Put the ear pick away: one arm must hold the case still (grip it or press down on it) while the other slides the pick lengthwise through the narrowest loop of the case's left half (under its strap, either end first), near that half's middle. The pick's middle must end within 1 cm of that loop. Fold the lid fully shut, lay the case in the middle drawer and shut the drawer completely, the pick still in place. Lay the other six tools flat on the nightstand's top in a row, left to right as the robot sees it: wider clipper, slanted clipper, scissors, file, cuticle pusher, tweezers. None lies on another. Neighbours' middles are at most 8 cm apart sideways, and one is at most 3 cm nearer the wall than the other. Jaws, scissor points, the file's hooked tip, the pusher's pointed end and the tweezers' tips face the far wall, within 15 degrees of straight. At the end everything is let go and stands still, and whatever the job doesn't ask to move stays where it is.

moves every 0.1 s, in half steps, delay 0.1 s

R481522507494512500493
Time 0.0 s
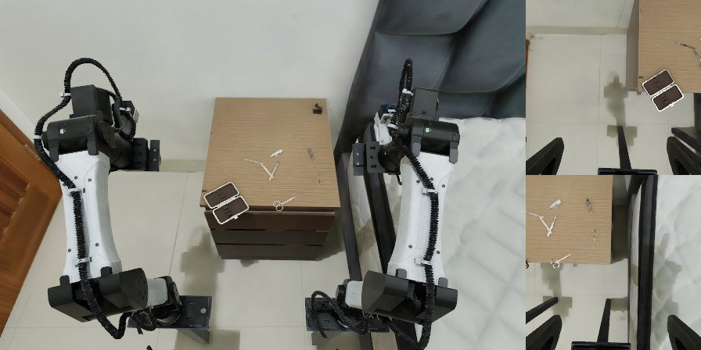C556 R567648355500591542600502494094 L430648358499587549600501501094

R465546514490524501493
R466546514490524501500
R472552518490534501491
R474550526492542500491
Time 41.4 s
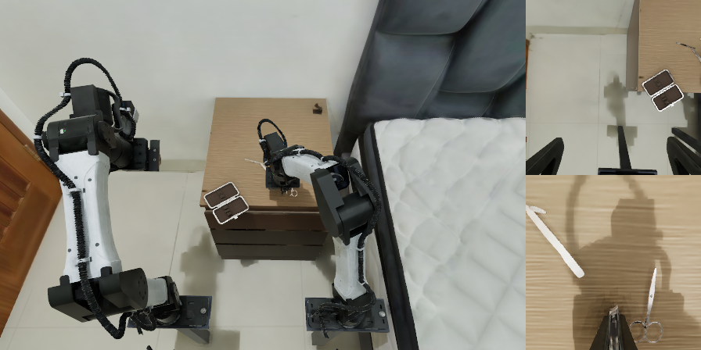C556 R517719385504596528600498491008 L430648358499587549600501501094

R488462522518500505493
R490464522516500506493
R492472517512500505493
R496486509507500502493
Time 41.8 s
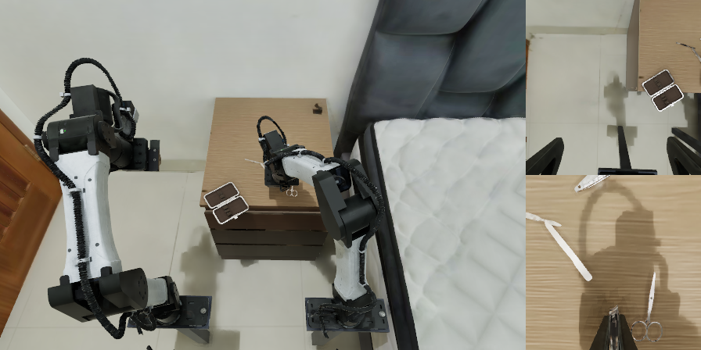C556 R516715387502594534600501491008 L430648358499587549600501501094

hold
hold
R501504498
R501504498
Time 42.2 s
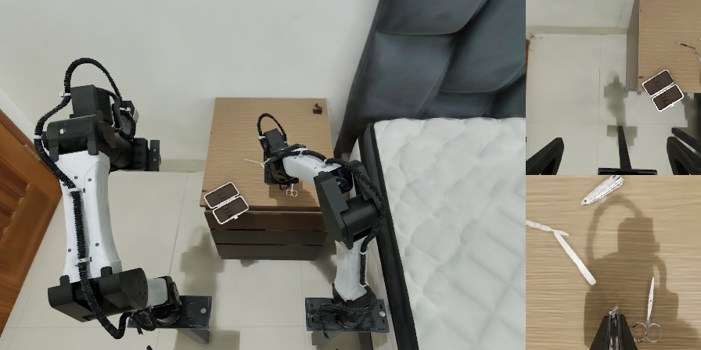C556 R515714388502593536600501491008 L430648358499587549600501501094

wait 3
R499520498
R498538499
R498544499
R498544501
R497544503
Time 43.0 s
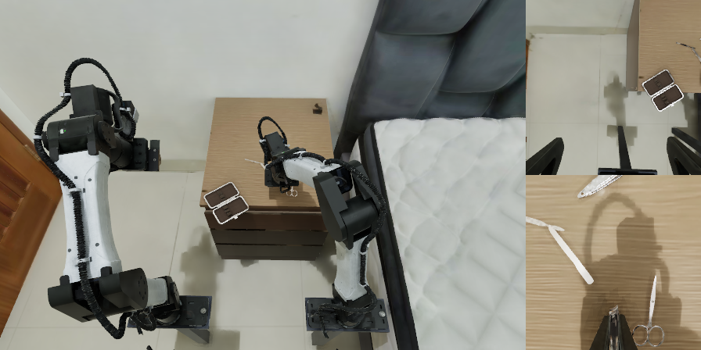C556 R516716387501593537600502492008 L430648358499587549600501501094

R498548501
R500544500493500498493
R499540498493500498493
R499534498493500498519
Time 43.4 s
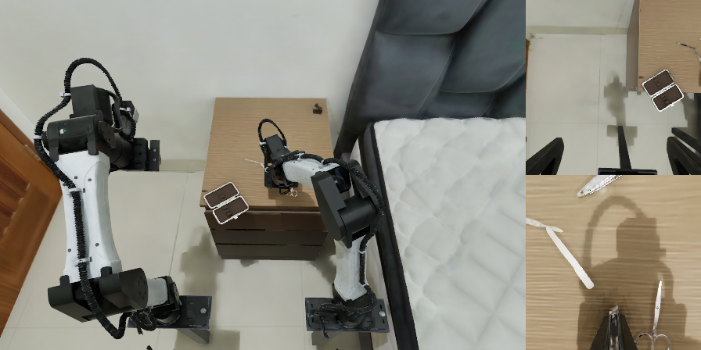C556 R515718388501593538600503492008 L430648358499587549600501501094

R499530498493500498519
R499530498493500498515
R501530496493500498500
R499524498
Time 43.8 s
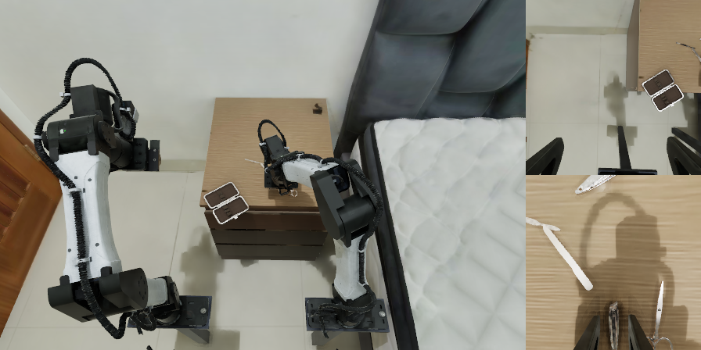C556 R515720388501593537600502492026 L430648358499587549600501501094

R498510501
R498508501
R500508500
R499508498
R499508498
R499484498
R501462496
